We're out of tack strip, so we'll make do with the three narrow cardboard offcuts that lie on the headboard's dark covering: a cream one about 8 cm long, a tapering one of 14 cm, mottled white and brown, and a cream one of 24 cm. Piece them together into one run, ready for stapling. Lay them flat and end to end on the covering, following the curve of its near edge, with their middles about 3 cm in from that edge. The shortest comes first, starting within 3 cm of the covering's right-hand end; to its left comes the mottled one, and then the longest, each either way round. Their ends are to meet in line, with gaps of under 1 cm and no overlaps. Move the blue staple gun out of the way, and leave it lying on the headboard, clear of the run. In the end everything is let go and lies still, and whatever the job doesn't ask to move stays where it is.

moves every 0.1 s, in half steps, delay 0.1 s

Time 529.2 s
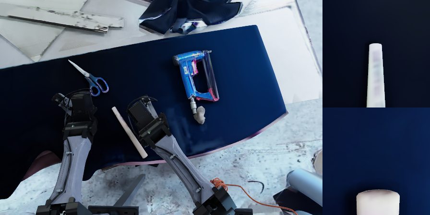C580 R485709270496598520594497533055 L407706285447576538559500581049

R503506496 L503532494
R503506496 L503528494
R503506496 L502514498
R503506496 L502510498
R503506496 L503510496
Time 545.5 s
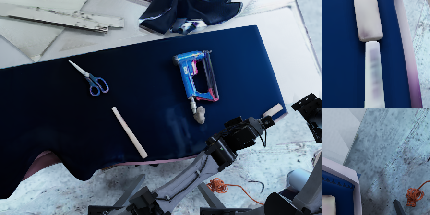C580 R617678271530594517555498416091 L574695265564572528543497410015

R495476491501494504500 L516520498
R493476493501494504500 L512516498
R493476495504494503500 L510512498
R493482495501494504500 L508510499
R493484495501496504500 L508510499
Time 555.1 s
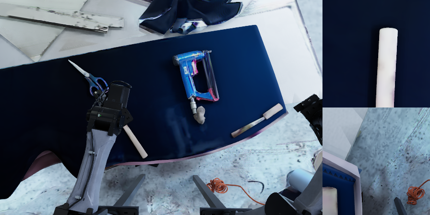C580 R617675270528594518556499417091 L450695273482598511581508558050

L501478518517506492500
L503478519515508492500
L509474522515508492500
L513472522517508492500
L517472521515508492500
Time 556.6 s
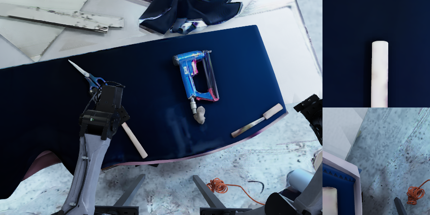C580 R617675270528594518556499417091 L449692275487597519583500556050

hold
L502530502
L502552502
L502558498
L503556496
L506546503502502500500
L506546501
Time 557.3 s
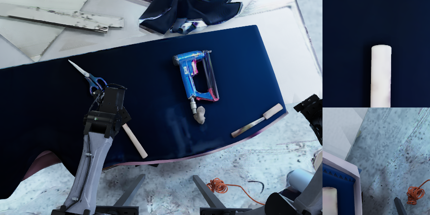C580 R617675270528594518556499417091 L449700275487597518583501556050

L506540501
L506534499
L504532499
L505532495
L505532493
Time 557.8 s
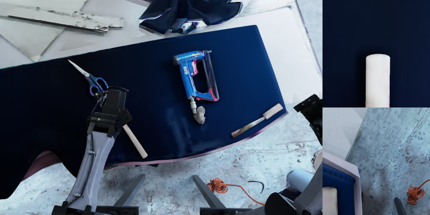C580 R617675270528594518556499417091 L449705276487597520583499556050

L503532492
L503532492
L503528492
L503524490
L504522488494502501500
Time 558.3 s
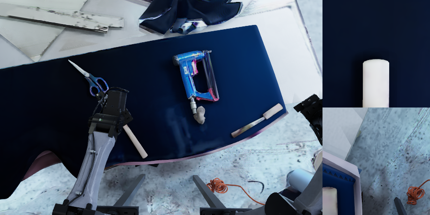C580 R617675270528594518556499417091 L449707277487597521583498556050

L504522488494502501500
L504520488494502501500
L502522486494502501500
L502518488494502501500
L501512492
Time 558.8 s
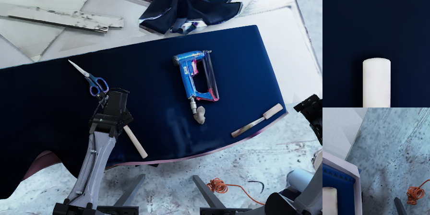C580 R617675270528594518556499417091 L450709276487597520583499556050

L503506496
L502506498
L503506496
L500506498
L500506498
L500506498
L500506498
L500506498
L500506498
L500506498
L500506498498500502460
L500506498498500502460
L494506497498498502470
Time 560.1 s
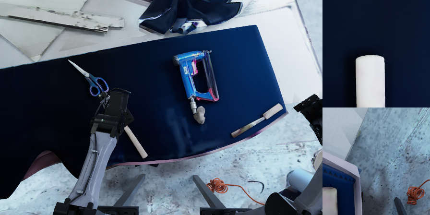C580 R617675270528594518556499417091 L451709276488597521584499554024

L491504495498496502483
L491504495498498502483
L491504495498498502483
L493460495
L495416495
L509388493498510502490
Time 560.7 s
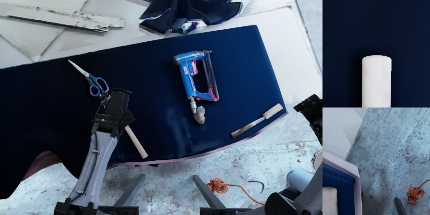C580 R617675270528594518556499417091 L451708275488598517584501554018

L523370497506520501490
L543390484504534501490
L561410473502544500490
L575420471504552499490
L581422476509554497490
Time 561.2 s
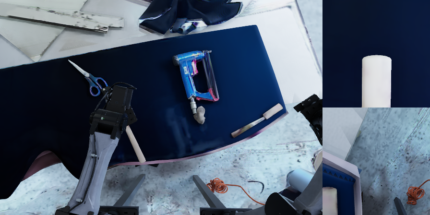C580 R617675270528594518556499417091 L458694274489598517593504538018

L584424478511554494490
L586422481513554492490
L588424481514554490490
L590426481514554490490
L592430481514554490490
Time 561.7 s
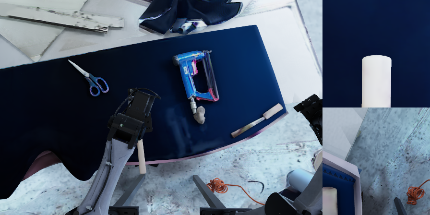C580 R617675270528594518556499417091 L473690270494598519600505508018

L592436481514554490490
L592446481512554490490
L592454481510554489490
L594462482508556489490
L596466482508556489490
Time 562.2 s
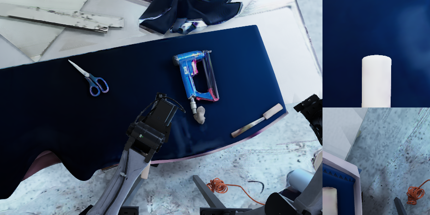C580 R617675270528594518556499417091 L490686266502598521597503475018

L598466480508556489490
L598466480508556489490
L598466480508556487490
L596470480506554487490
L596472480506554487490
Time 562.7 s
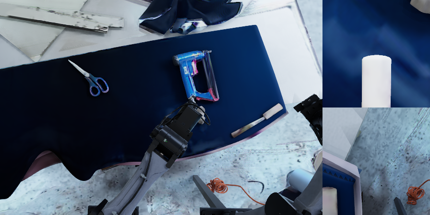C580 R617675270528594518556499417091 L507687262510598518583502444018

L596474478506556487490
L597478476506556487490
L595480474504556486490
L595484474504556486490
L593486474504556486490
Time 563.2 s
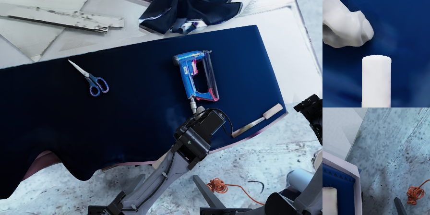C580 R617675270528594518556499417091 L524690259516598513560501420018

L589494473502556486490
L583494474502554486490
L562488479502542486490
L547490481502530486490
L537490483502518486490
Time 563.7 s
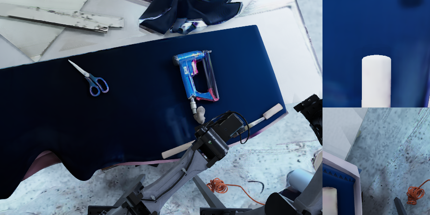C580 R617675270528594518556499417091 L538696255520598506534499406018

L536492487504512486490
L536496489502510486490
L539492494504508484490
L540488500507508483490
L538492500504506484490
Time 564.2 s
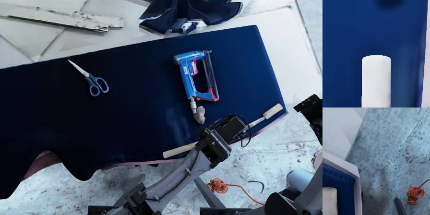C580 R617675270528594518556499417091 L539700253519598504529498404018

L539492498504506484490
L539492498504506484490
L535490497504506484490
L533486499504504484490
L530482500504504484490
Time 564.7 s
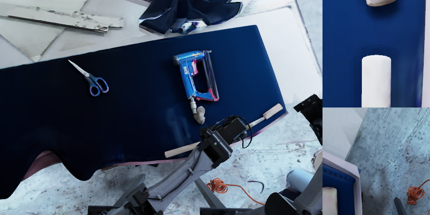C580 R617675270528594518556499417091 L541702252519598504528499404018

L528476500504504484490
L528476500504504484490
L526476500504504484490
L523476497504504486490
L516476498501504490490
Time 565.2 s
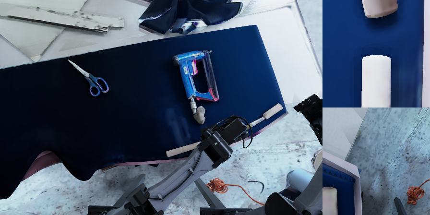C580 R617675270528594518556499417091 L543703253522597504527498404018

L510474500503502492490
L506476501503500494490
L504476503505500495490
L503476505505500495490
L504478503505500495490
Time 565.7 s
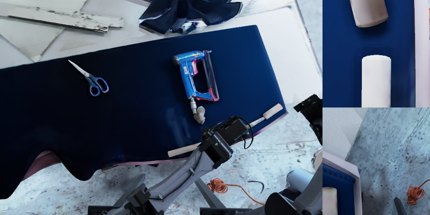C580 R617675270528594518556499417091 L544703252524597504526497404018

L502478502
L502480502
L500482502
L500492502
hold
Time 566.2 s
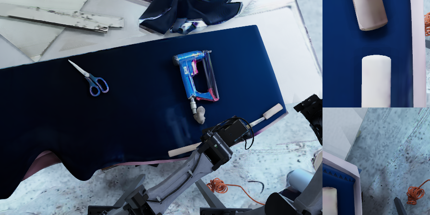C580 R617675270528594518556499417091 L545700252526596505526498403018

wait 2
L504512503
L508520503
L510526503
L508530501
L506536501
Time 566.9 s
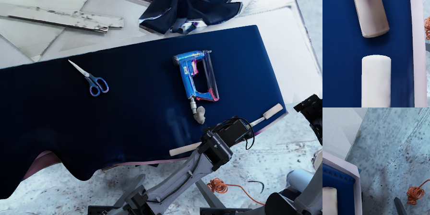C580 R617675270528594518556499417091 L546700253528596507526499403018

L504544499495500505490
L504550499495498507490
L500552498493498509490
L497556495493498509490
L496556497493498509490
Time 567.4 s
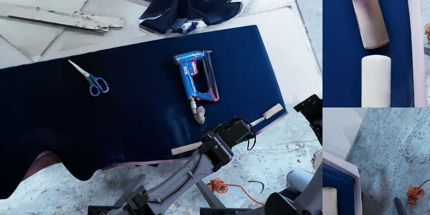C580 R617675270528594518556499417091 L548699254530595508525501403018

L494556497492498511490
L493552495492498511490
L493552495492498511490
L493552495492498511490
L493550495493498509490
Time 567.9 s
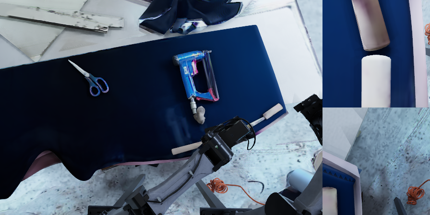C580 R617675270528594518556499417091 L548700254530595508525500403018

L494544497493498509490
L496534499495498507490
L498518500
hold
L500494502
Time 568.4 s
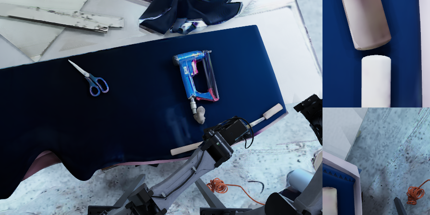C580 R617675270528594518556499417091 L547707253526597505525498403018

L500494502
L500494500
L500494500
L500494502
L500494502
L500494502
L498496500
